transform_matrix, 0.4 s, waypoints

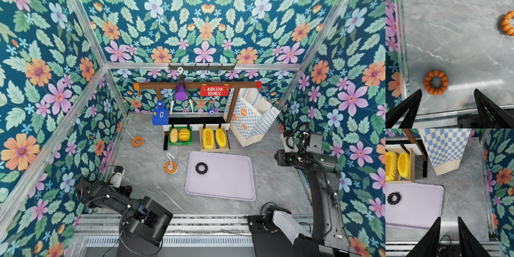R 232 -334 256, 56 1 -83, 0 -100 -1, 33. L 134 414 99, 49 -4 -87, -13 -99 -3, 89. Camera -127 72 901, 63 -1 -78, 0 -100 1
right matrix: 0.826 0.004 0.563 0.232 0.000 -1.000 0.006 -0.334 0.563 -0.005 -0.826 0.256; gripper: 0.033
left matrix: 0.863 -0.127 0.489 0.134 -0.124 -0.992 -0.038 0.414 0.490 -0.027 -0.871 0.099; gripper: 0.089

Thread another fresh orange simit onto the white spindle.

right matrix: 0.826 0.004 0.563 0.232 0.001 -1.000 0.007 -0.334 0.563 -0.005 -0.826 0.256; gripper: 0.032
left matrix: 0.865 0.071 0.497 0.112 0.064 -0.997 0.032 0.443 0.498 0.004 -0.867 0.077; gripper: 0.090
